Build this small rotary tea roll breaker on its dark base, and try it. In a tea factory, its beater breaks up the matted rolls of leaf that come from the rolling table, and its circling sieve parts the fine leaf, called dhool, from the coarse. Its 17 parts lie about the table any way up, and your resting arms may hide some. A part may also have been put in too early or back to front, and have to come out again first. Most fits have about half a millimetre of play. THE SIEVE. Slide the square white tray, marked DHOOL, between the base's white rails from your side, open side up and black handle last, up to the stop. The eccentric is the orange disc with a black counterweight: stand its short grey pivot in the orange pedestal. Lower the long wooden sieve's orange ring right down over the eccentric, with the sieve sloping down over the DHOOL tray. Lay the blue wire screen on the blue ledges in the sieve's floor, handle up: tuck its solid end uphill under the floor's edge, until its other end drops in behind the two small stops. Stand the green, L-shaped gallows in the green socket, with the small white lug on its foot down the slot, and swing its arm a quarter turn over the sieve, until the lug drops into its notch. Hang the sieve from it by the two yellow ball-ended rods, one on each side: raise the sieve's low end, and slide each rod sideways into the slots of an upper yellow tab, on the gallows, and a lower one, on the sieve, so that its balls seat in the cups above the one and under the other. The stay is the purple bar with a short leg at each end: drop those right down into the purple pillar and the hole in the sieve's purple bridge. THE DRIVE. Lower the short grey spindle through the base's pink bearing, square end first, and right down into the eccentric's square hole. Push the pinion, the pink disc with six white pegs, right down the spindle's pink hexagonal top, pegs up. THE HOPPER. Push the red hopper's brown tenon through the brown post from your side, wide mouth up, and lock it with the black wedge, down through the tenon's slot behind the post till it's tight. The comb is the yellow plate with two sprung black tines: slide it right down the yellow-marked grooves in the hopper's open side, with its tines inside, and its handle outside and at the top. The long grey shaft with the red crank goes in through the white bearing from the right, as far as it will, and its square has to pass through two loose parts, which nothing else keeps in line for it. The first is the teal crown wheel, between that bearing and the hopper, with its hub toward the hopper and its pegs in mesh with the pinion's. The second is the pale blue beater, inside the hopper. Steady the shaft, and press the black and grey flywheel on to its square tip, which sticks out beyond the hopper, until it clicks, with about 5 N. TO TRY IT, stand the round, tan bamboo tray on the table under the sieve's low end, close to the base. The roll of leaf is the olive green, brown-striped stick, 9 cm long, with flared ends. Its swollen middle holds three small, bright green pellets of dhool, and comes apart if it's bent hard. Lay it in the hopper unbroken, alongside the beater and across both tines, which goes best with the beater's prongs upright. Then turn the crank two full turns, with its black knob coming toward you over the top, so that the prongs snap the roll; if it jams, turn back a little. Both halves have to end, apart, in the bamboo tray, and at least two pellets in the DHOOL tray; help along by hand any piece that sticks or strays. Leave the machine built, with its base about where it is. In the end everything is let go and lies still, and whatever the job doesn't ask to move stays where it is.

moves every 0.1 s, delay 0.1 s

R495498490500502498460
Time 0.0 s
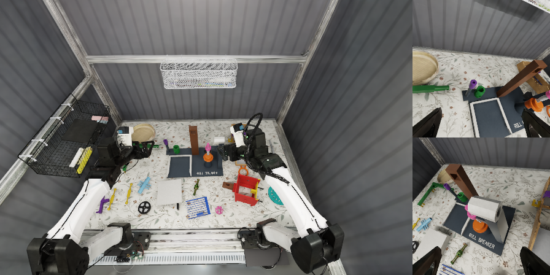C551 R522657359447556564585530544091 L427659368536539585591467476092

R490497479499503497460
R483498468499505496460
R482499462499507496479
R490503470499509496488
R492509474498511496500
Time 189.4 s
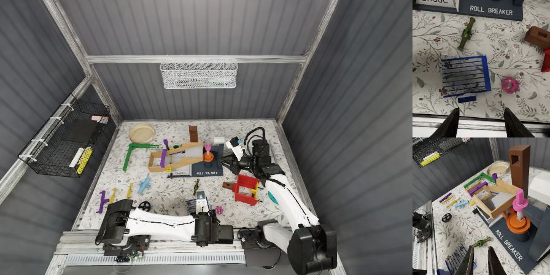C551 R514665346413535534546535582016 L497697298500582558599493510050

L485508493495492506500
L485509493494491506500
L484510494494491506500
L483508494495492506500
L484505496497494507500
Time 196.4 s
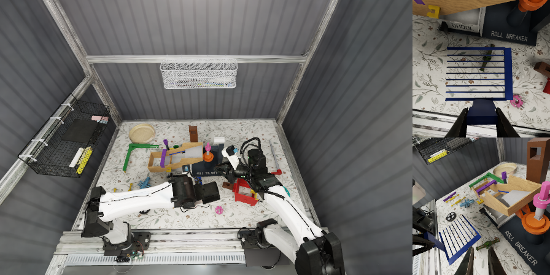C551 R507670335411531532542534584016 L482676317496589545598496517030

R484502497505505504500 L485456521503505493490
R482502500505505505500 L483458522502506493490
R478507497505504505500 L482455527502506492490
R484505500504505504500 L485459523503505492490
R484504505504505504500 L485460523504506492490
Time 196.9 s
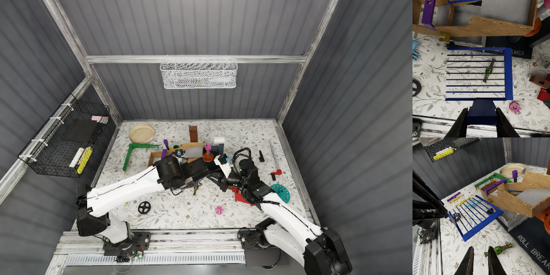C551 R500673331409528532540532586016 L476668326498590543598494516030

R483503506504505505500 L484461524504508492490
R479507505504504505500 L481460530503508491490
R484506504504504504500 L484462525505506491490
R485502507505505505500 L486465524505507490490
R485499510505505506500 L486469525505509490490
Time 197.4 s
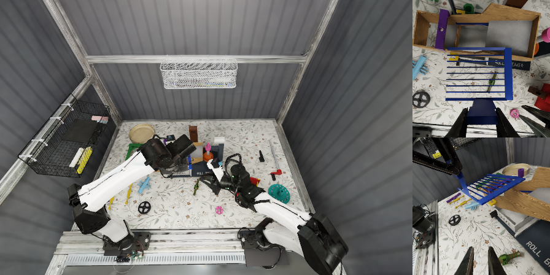C551 R492678331409524534540531586016 L468661338502591541599491513030

R482502509505504506500 L483468533505509489490
R487502507504503505500 L487469528507507489490
R487500509505503505500 L491474528508509489490
R486499512505503506500 L493482531507510488490
R486501511505503506500 L494483530508509488490
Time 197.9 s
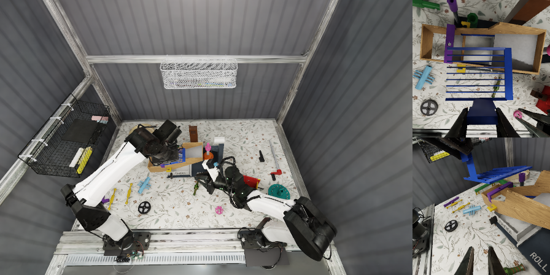C551 R486681334409521536540530587016 L460660347509593536599487510030

R485500516505503507500 L494489530508508489490
R483494520507503508500 L499495525508509490490
R487490517507502508500 L505493518508508491490
R491484512507502507500 L505493518509507491490
R495480507506502507500 L506493518510506491490
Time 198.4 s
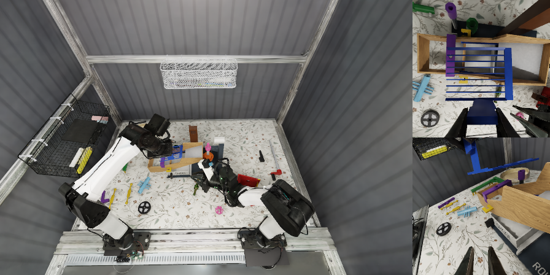C551 R481686338409518537541529587016 L455664354516593533598481506030

R497483505505502505500 L505493517510505491490
R497487504503502504500 L505491515510504492490
R498490504502502503500 L507487513511503493490
R498492503502501503500 L508485511512503493490
R498495502 L507485510512502493490
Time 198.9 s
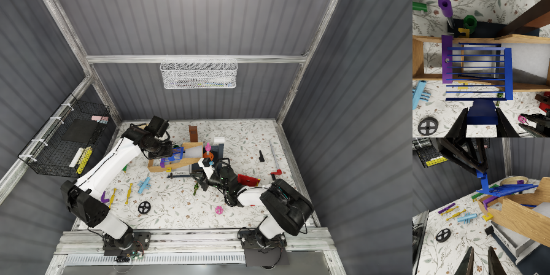C551 R481682340409512539540527587016 L455671356518593531598479504030

R499498501 L506484510512502493490
L506485509511502494490
R500503500 L506487509510502495490
R500504499 L505486509509502495490
R500503500 L505486508508502495490
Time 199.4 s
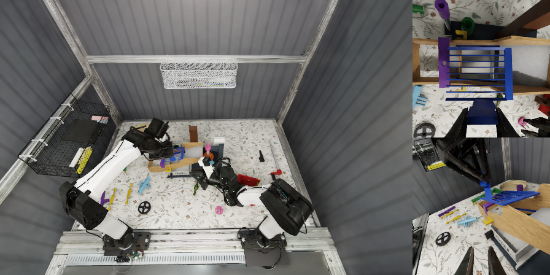C551 R480681340409511539540527587016 L455671357520592534597477503030

L505486507508502496490
L505486506508502496490
L504486506508502496490
L504486506507501496490
L504486506507501496490
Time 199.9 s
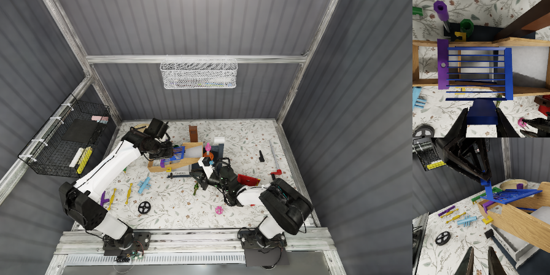C551 R480682340409511539540527587016 L455671358521591535597477502030

L503486505506501496490
L502487504505501497490
L501489502504500498490
L500494501
L500497501
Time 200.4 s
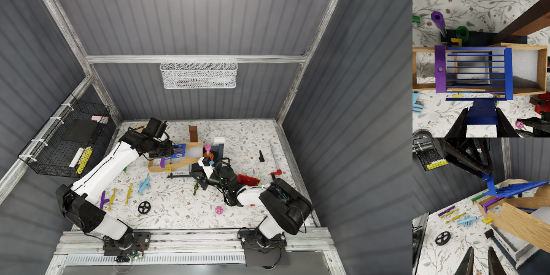C551 R480682340409511539540527587016 L456668359524589539597474500030

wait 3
L500503501
L500506501
L499509502
L499513501499500500490
L498512501
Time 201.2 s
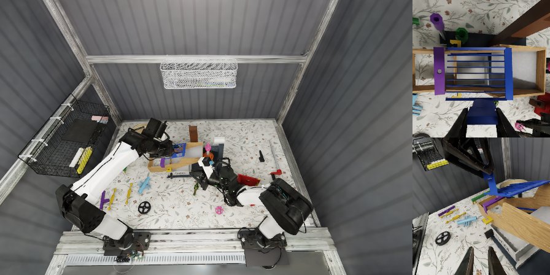C551 R480682340409511539540527587016 L456670359524589540596474500030

L499511502
L499509502
L500509502501500500490
L499509501502499501490
L499509500504499501490
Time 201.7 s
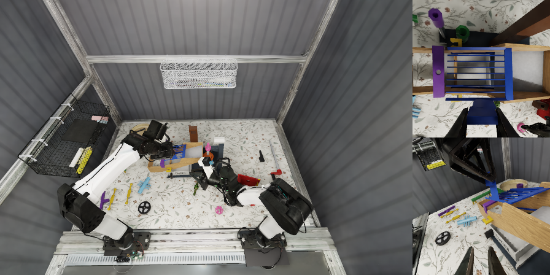C551 R480682340409511539540527587016 L456673359525589539596473500030

L499508499505499501490
L498508500505498500490
L500507500506498500490
L501508500505498501490
L502506501504498501490
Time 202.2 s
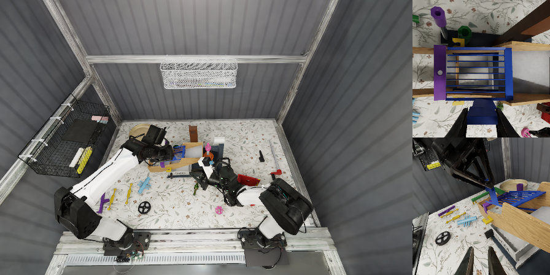C551 R480682340409511539540527587016 L455676359524587544596473500030

L501504501503498501490
L500503501
L500502501
hold
hold
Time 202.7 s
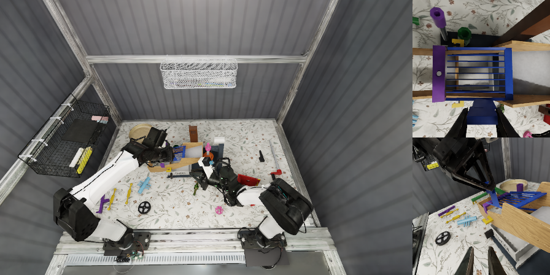C551 R480682340409511539540527587016 L456677359524586546596474499030

hold
hold
hold
hold
hold
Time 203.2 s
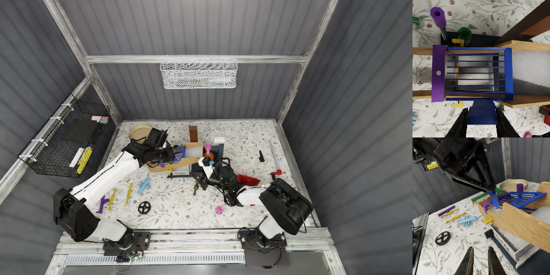C551 R480682340409511539540527587016 L456677359523585547597474500030

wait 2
L499504501
L499508500502499500490
L499511500
L499511500503499500490
L501509501504500500490
L501508500504500499490
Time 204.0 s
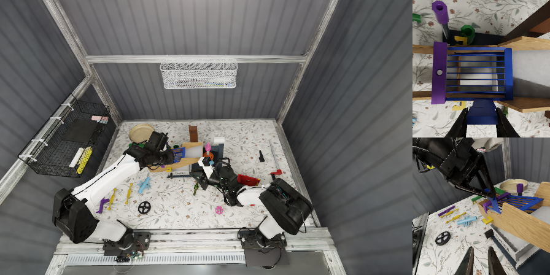C551 R480682340409511539540527587016 L455682358522585548597475501030

L498505501503500499490
L495504501
L492503501501500499490
L491503500
L492502500
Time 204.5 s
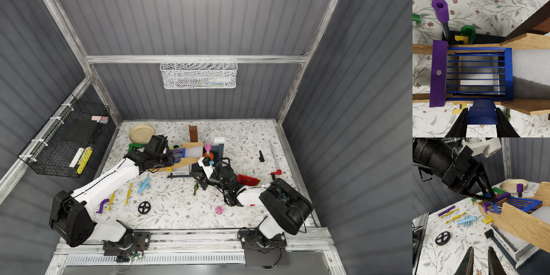C551 R480682340409511539540527587016 L454684358523583552596473500030

L494502500
L495504501499501499490
L496506501
L496508501499501498490
L497509501
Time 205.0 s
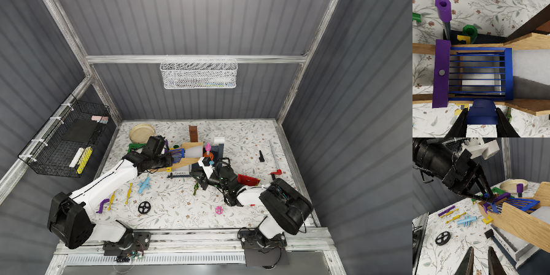C551 R480682340409511539540527587016 L453685358524582552596472500030

L498510501
L499510501499501498490
L499510501
L499510501499501497490
L499509501
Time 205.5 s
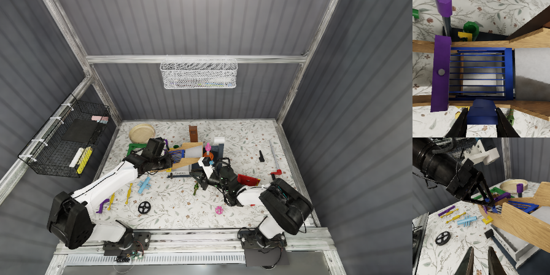C551 R480682340409511539540527587016 L453688358525582552596471500030

L500510501
L500507501
L500504500
L500503500
L500502500
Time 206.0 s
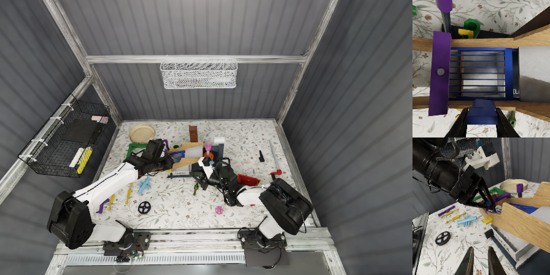C551 R480682340409511539540527587016 L453690358526582552595470500030

L500502500
hold
hold
hold
hold
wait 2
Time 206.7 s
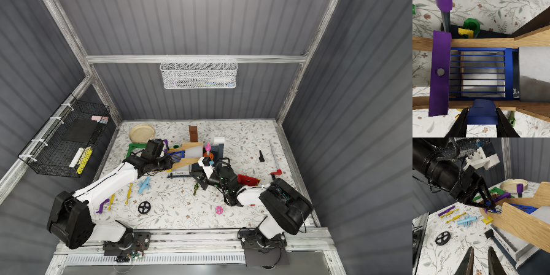C551 R480682340409511539540527587016 L453691358527582551595469501030

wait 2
L502499500500501499490
L503497500
L505496500
L507494501499502499490
L509494501
L511492501
L512492501
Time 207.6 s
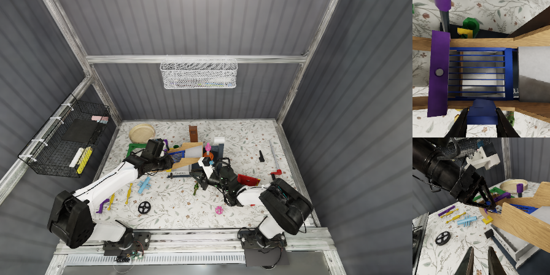C551 R480682340409511539540527587016 L453690358527582550595468500030

L513491501
L515491501
L515491501501501498490
L511493500
L509493500
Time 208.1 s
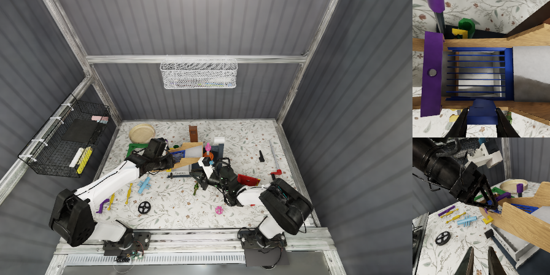C551 R480682340409511539540527587016 L455689358527582550595469500030

L509493500
L509493500
L509493500
L509493500
L508493501
L505495501
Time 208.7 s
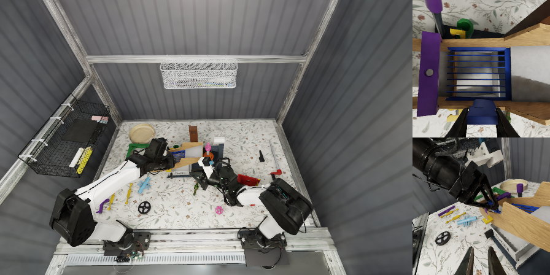C551 R480682340409511539540527587016 L456689358527582550595469499030

L502496501
L501496501
L501496501
L501497501
L501497501
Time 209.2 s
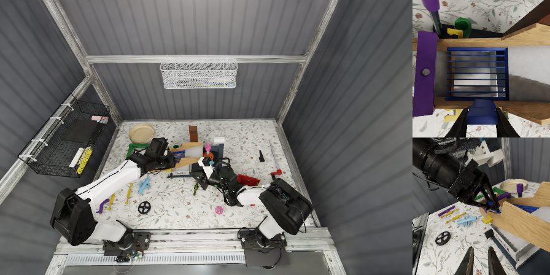C551 R480682340409511539540527587016 L457689358527582550595468500030

L501497501
L501497501
L501497501
L501497501
L501497501
L501497501
L500499501500500497490
L499501501500500496490
L499503501499500494490
L500505501499500494490
L500505500500500495514
L500506500500500496512
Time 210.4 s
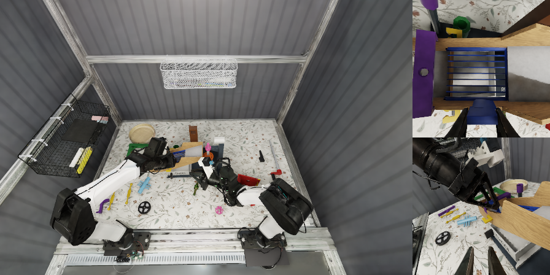C551 R480682340409511539540527587016 L457689358530582549594465500030

L500505500501500497510
L496509496
L495512495
L495513495497499501500
L496512495497500501500
